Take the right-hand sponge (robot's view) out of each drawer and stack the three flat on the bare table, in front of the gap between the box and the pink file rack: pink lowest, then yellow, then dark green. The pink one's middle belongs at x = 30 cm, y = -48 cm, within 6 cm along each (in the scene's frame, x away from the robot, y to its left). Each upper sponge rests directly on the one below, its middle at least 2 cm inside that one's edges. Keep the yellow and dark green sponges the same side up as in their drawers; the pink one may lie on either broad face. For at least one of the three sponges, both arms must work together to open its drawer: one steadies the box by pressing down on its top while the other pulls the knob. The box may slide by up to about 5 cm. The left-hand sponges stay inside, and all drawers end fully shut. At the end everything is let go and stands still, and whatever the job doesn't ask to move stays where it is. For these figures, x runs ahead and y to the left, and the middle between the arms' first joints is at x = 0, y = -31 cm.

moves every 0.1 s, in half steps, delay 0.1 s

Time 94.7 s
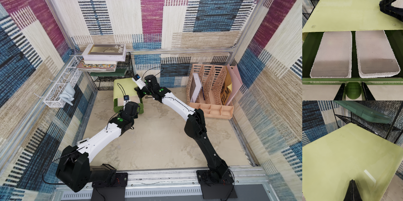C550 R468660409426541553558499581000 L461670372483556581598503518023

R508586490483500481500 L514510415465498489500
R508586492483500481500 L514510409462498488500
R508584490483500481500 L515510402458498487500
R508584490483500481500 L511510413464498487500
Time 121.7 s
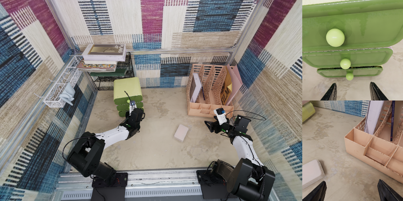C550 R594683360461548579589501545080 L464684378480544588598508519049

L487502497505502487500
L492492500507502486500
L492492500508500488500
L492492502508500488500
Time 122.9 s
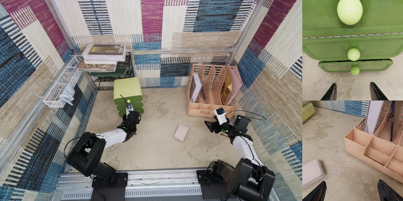C550 R594683360461548579589501545080 L460690377482547587598505518049

L498488502506500492500
L498490500505500493500
L498490500505500493500
L496490501505500493500
L496490501505500493500
L496490501505500493500
L498490500505500493500
L498490500505500493500
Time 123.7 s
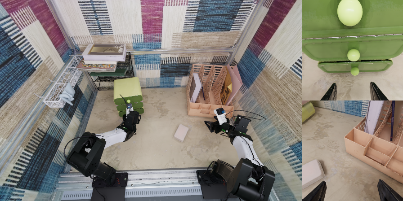C550 R594683360461548579589501545080 L460690377482546587598504518049

L498490500505500495500
L498490500505500495500
L498490500505500495500
L498490500505500495500
L498490498505500495500
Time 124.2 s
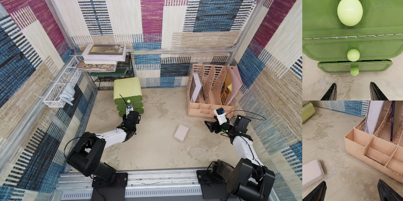C550 R594683360461548579589501545080 L460690377482546587598504518049

L498490498505498495500
L498490500505498495500
L498488500505498495500
L498488500505500495500
L498488500505498495500
L498488500505498495500
L498488500505500495500
L498488500505500495500
L494490520513498495500
L493492541520496498500
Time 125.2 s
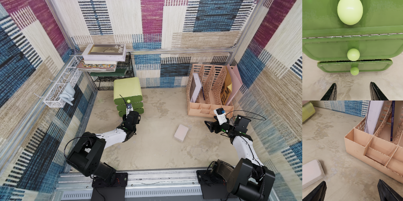C550 R594683360461548579589501545080 L460690377483546587598504518049

L489496560524496499500
L489494570525498503500
L491474568524500499500
L498458562522502497500
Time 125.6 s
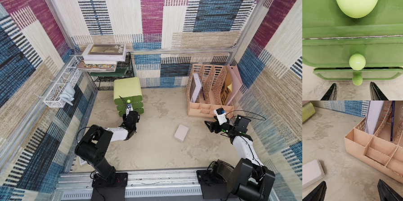C550 R594683360461548579589501545080 L457695384479542588598505521049

L505452548520504496500
L506462536514504497500
L505478521510504498495
L504484516505502497495
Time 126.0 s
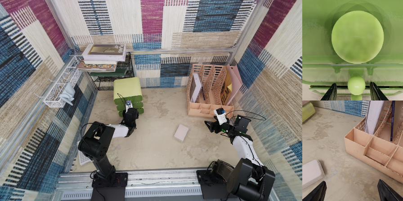C550 R594683360461548579589501545080 L457692390480536591598503521048

L503482514505502497490
L503482512505502497490
L503484512505502497490
L502486510505502497490
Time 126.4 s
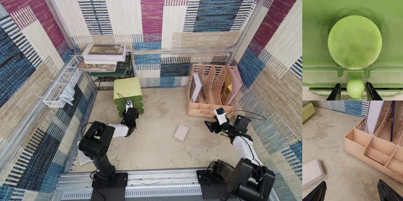C550 R594683360461548579589501545080 L457691390480536591598503520036

L502484510506502499490
L502484510506502499490
L500484510506500499490
L496486509506498499490
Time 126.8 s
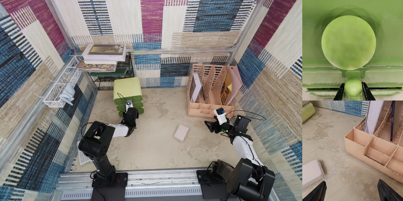C550 R594683360461548579589501545080 L458692390482536591598502519023

L496484509506498499495
L498486509506498499495
L502486489502498498495
L505486468497498497505
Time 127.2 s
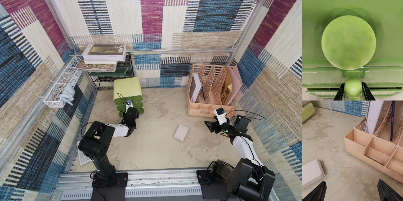C550 R594683360461548579589501545080 L458692390482536591598502519023

L509488441485498495500
L512488415474496494500
L510490424476496493500
L511490420472496492500
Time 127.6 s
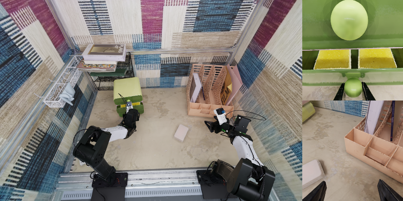C550 R594683360461548579589501545080 L460692381482547587598503519023

L512490415469496491500
L510490424472496492500
L511490420469496491500
L514490417467494489500
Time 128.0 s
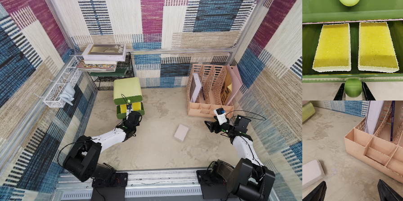C550 R594683360461548579589501545080 L461692371484558580598503518023

L512490424469496491500
L512492417467496489500
L515492411464496487500
L513492419469496489500
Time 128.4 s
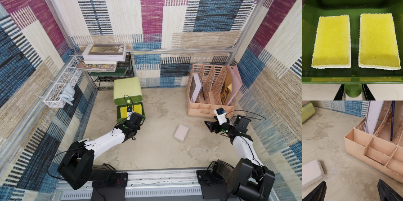C550 R594683360461548579589501545080 L464691360484570569598503519023

L512492424471496490500
L510492428471496490500
L509492441479496490500
L506492454486496493500
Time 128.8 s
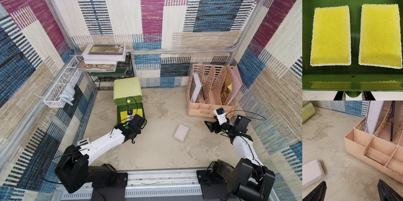C550 R594683360461548579589501545080 L465691350486579559598504519023

L503492469492498494522
L501490479495498495522
L501490487497498495514
L502488491
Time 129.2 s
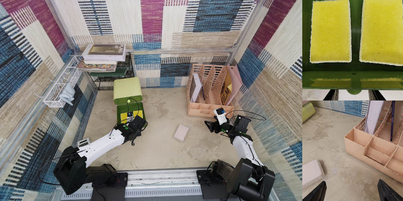C550 R594683360461548579589501545080 L466692346486582555598503519044

L503486493
L503486495
L503456495
L505426497
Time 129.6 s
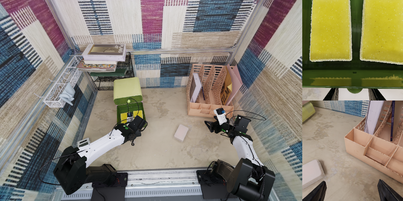C550 R594683360461548579589501545080 L466692346486583554598503519044

L513384503499498494500
L517362504493498495500
L515402523483498498540
L511458539474500502540
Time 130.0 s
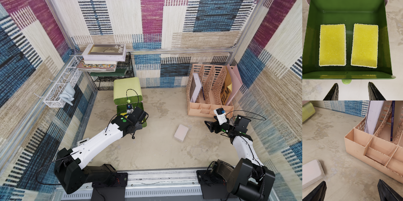C550 R594683360461548579589501545080 L470673350491581558598497519053

L504508544466500505524
L499526549468502503505
L505520548475504499500
L503516542481506498500
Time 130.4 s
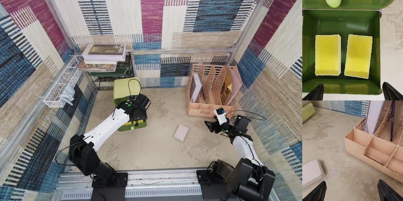C550 R594683360461548579589501545080 L472672361489588546598501522087

L505514534485506497500
L504512526487504497500
L502510518489504496500
L499510513489502498500
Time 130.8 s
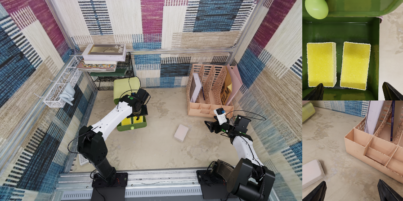C550 R594683360461548579589501545080 L473675368490591541598501521087

L495510507491502498500
L495510507491502498500
L495508507491502498500
L496508509491502498500
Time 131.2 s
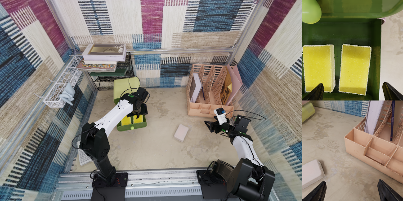C550 R594683360461548579589501545080 L473678370491592537598501521087

L498508509492502500500
L497504503494502499500
hold
L495494495
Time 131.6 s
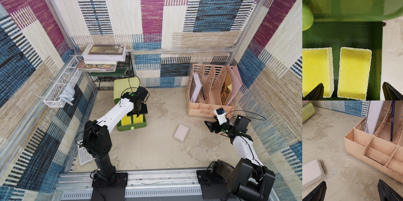C550 R594683360461548579589501545080 L473680372492593535598501520087

L495494495
L497494495
L495494495
L495494495
L495494495
L495494495
L495494495
L497494497
L500494498
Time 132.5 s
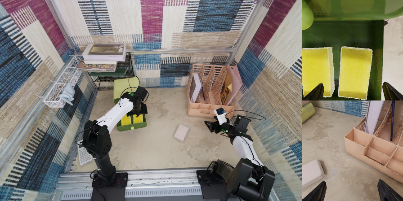C550 R594683360461548579589501545080 L473680371492594534598501520087

L500494498
hold
hold
hold
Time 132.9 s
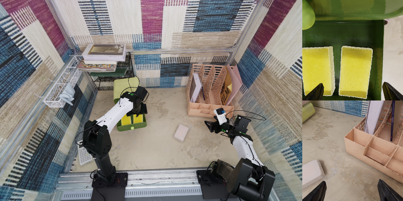C550 R594683360461548579589501545080 L472679371492594533598501520087

hold
L502518502501508494495
L505542505499516488495
L507558503499516486494
L509556502501516487495
L516542507508512488500
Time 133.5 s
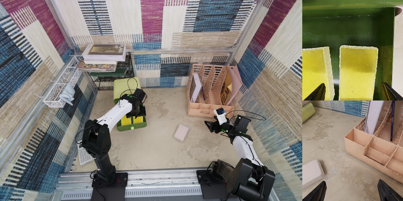C550 R594683360461548579589501545080 L471687371496595530599499515081

L514536509508508492500
L508534508509504494500
L502534508509502494500
L499530504507502496500
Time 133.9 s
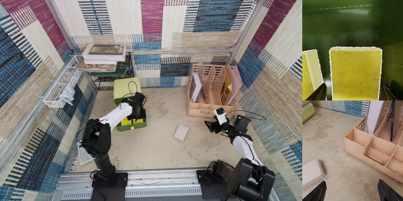C550 R594683360461548579589501545080 L473694371500595531599496511079

L499522504505502497500
L501510506507500496495
L502510502503500497495
L502510498502500498494
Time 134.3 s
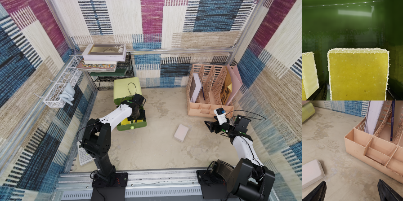C550 R594683360461548579589501545080 L472696372501594533599495511075

L503510497502500498494
L503510495500500498494
L503510493500500498494
L503510493500500498494
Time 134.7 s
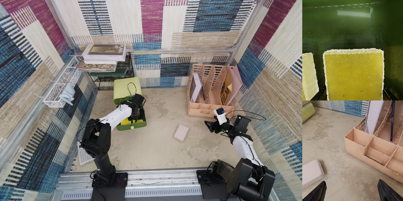C550 R594683360461548579589501545080 L472696372502594533599494511068

L501510494500500498494
L501510494500500500494
L501510494500500500494
L501510494500500500494
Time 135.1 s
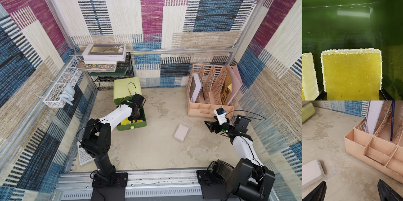C550 R594683360461548579589501545080 L472696372502594533599494511059

L501510494500500500494
L501510494500500500494
L501510494500500498494
L501510494498500498495
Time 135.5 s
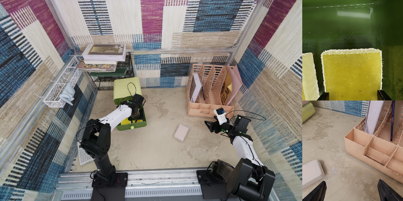C550 R594683360461548579589501545080 L472696372502594534599494511056

L501510494496500501507
L501482496500500502500
L499454496504500501500
L500418498509500502500
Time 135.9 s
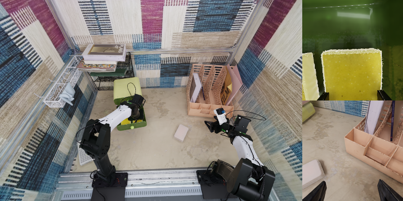C550 R594683360461548579589501545080 L472696372502594535599494511056

L500382502513498501500
L508358508516498500500
L513358503513498503500
L527384494505498505500
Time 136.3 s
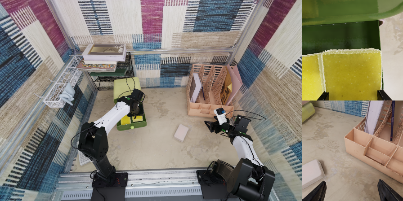C550 R594683360461548579589501545080 L473681374503592540599492510056

L542406485
L557450473494504508500
L566488465488510511500
L567510458486514511500
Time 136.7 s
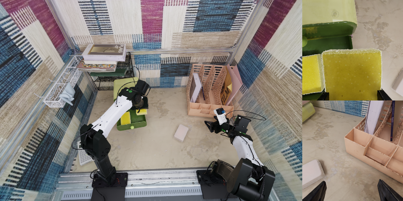C550 R594683360461548579589501545080 L483665373506590544599491505056

L571508461490514510500
L574500465495514507500
L577496466497516507500
L552496478499510506500
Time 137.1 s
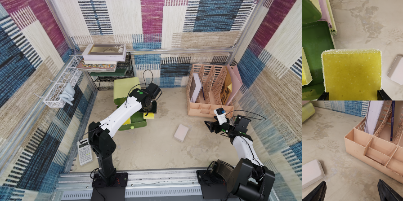C550 R594683360461548579589501545080 L498666366508592538600494492056

L553504480499510506500
L557510479497512507500
L572514474497516507500
L559512481499512504500
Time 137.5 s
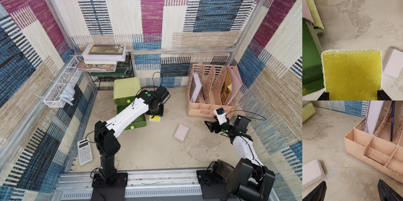C550 R594683360461548579589501545080 L508668362510593535599496483056

L553522480499510504500
L553530482501510504500
L567540479500512502500
L560534484502510502500
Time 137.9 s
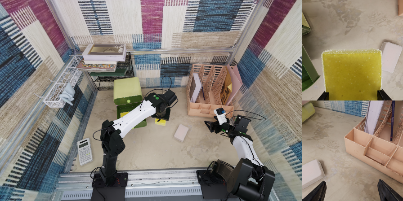C550 R594683360461548579589501545080 L515671358511594533597497477056

L557542487502508502500
L553552488502508502500
L560564484500510502500
L548558487500508502500
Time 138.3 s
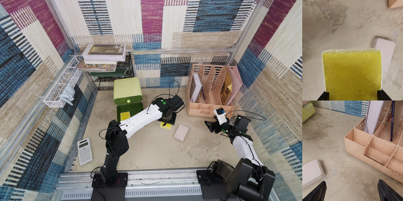C550 R594683360461548579589501545080 L524677354513594532595497470056

L553558488500508502500
L555558488502510500500
L566564483500512500500
L554556484500510500500
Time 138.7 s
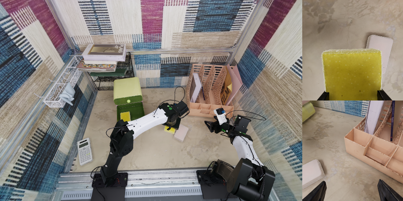C550 R594683360461548579589501545080 L531686352514594531594498465056

L552554484500512500500
L548548485500510500500
L548548485500512500500
L546548484500512500500
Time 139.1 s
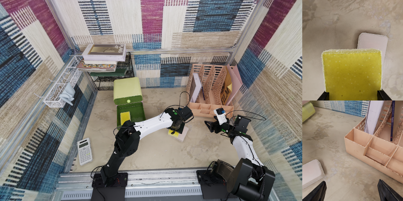C550 R594683360461548579589501545080 L539695349515594530592498460055

L542538486500510500500
L529522491500508498500
L525520492500506500500
L525516494
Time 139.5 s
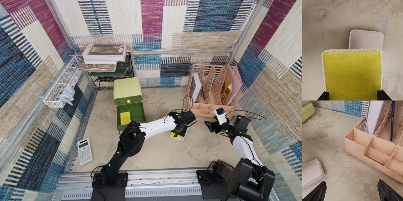C550 R594683360461548579589501545080 L542699348516594529590498457055

L527520494500506500500
L527520492500506500500
L527516494502506498500
L527512494502506498500
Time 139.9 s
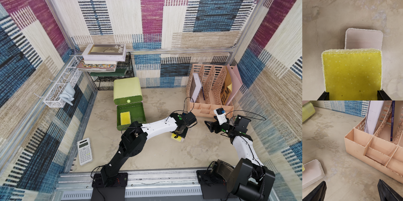C550 R594683360461548579589501545080 L544702347516595528590498455055

L527512494502506498500
L521512495
L520508496
L516502498
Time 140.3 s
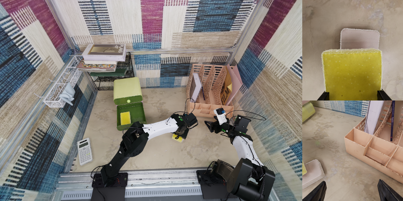C550 R594683360461548579589501545080 L545703346517595528589498454055

L516500498
L516500498
L516500498
L516500498
L516500498
L516502498
L512502497
L509504496
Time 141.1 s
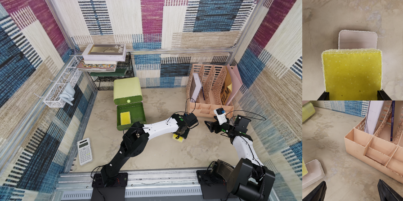C550 R594683360461548579589501545080 L546703346517594528589498454055

L508504498
L508504498
L507504496
L507504496
L507504496
L507504496
L507504496
L508502498
L506500499
hold
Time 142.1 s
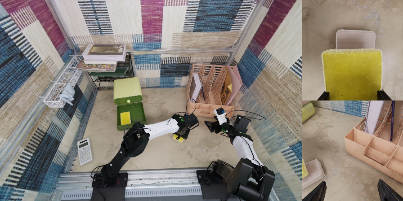C550 R594683360461548579589501545080 L547704346517594528588498453055

hold
hold
L511506522
L522512542
L524528550
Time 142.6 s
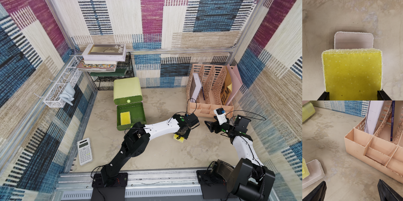C550 R594683360461548579589501545080 L549704347519594528588497452055

L512542546
L493540532497498507500
L488530519497498505500
L488514509
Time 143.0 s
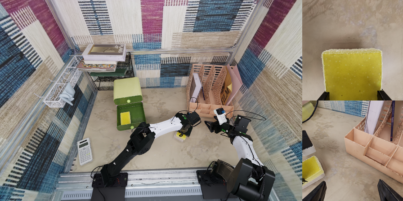C550 R594683360461548579589501545080 L553709353519594528588497452055

L489508507
L491508506498498502527
L491506506498498502527
L489508507498498502515
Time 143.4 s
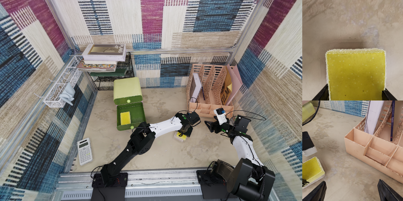C550 R594683360461548579589501545080 L553710353518594528588497452073

L489506507
L489506507
L491506504
L489478507508498498500
L490450508520498496500
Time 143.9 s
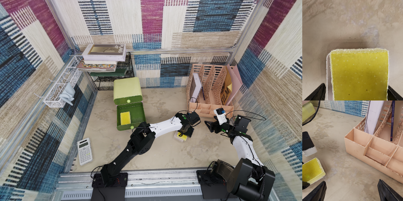C550 R594683360461548579589501545080 L553710353519594528588497452081

L473418508531492493495
L462378506542488486495
L446378504540482485494
L431402505531474485494
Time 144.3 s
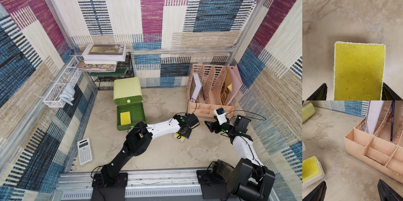C550 R594683360461548579589501545080 L548704351518591537588502452076

L415440507524468490494
L430470509515472495494
L428478506513470495494
L423470505515468493494
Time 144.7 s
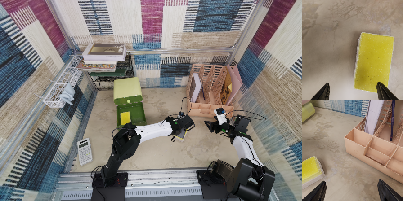C550 R594683360461548579589501545080 L538697349516587546592504461068

L403464499517464492494
L425460504515470493494
L426460506516470490494
L419468504515468493494
